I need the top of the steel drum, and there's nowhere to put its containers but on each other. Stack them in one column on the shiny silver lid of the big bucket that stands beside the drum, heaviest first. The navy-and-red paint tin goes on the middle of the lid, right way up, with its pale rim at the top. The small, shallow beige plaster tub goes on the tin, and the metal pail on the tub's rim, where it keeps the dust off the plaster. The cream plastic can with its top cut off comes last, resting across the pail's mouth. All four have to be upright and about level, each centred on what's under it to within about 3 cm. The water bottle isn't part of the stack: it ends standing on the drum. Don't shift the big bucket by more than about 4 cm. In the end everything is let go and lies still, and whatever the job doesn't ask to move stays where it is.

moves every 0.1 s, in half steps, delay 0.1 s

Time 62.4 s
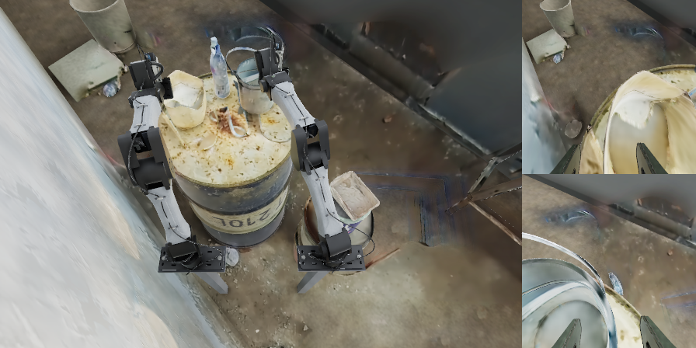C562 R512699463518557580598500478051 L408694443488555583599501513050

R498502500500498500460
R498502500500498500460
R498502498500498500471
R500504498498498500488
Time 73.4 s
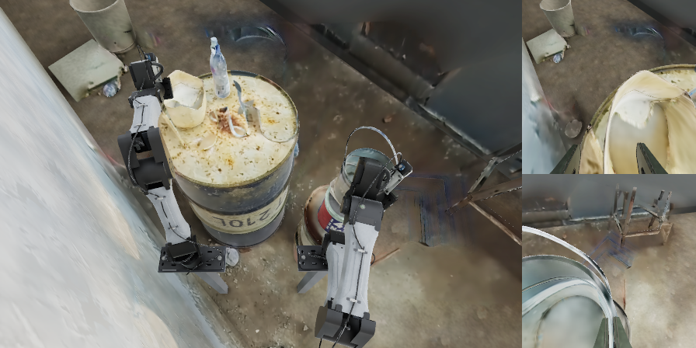C562 R590690340569558544555498416006 L408694443488555583599501513050

R498518500493500503495
R498518500493500503495
R498518498493500503495
R500516498493500503495
R498516498493500503530
R498516500493500503530
R498514500493500503519
R498506498
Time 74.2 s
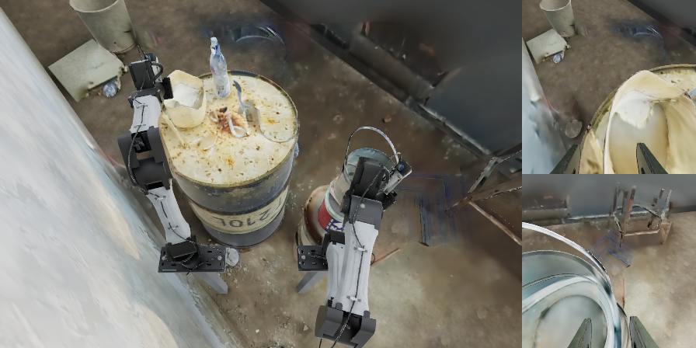C562 R590691341569558543554497416034 L408694443488555583599501513050

R498504498
R498504498
R497474497
R496444499
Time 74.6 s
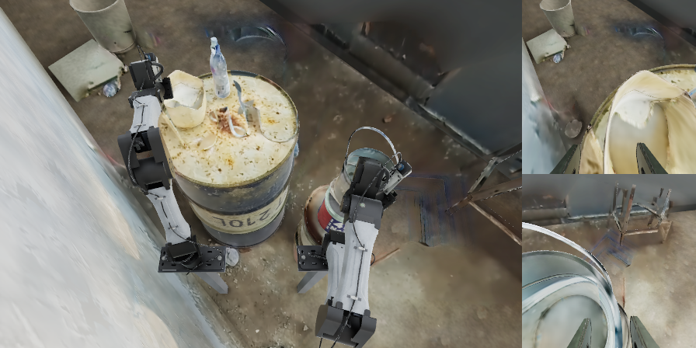C562 R590691340569559542554497416034 L408694443488555583599501513050

R497438503
R507416504511500496500
R516406493511500498500
R520404492508500500500
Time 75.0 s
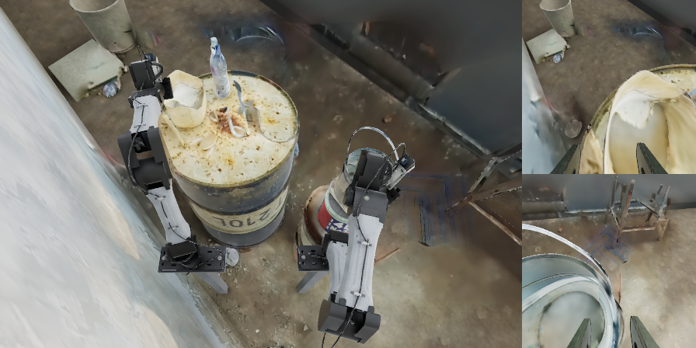C562 R589687340568562539554494416034 L408694443488555583599501513050

R532424486506496501500
R542448478503492503500
R551468472502490502500
R551472480502482500500
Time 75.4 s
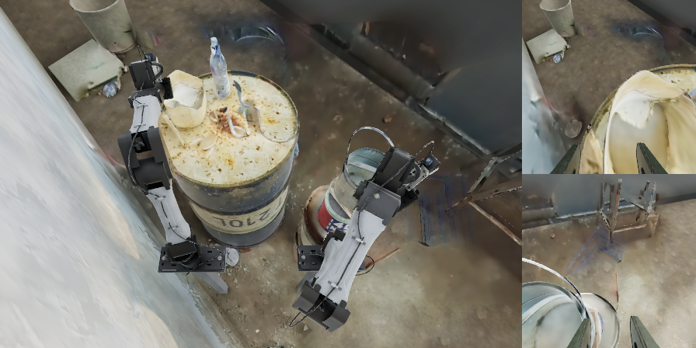C562 R598676333570563533545498411034 L408694443488555583599501513050

R550484484502478500500
R552488485502476500500
R540486494505474497500
R540490494505474495500
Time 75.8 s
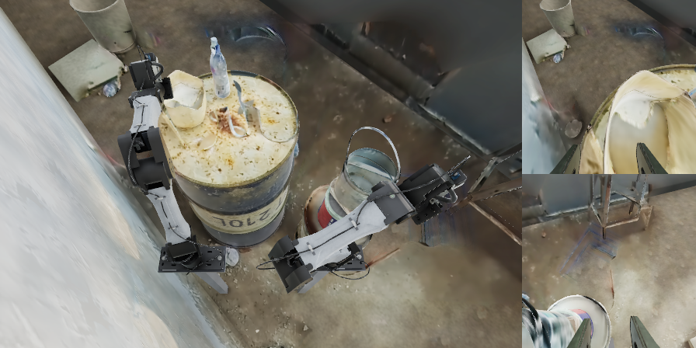C562 R609678325568568529541499409034 L408694443488555583599501513050

R546492487506476493500
R554500477503480495500
R537500490503480495500
R537500488503480495500 L499512504
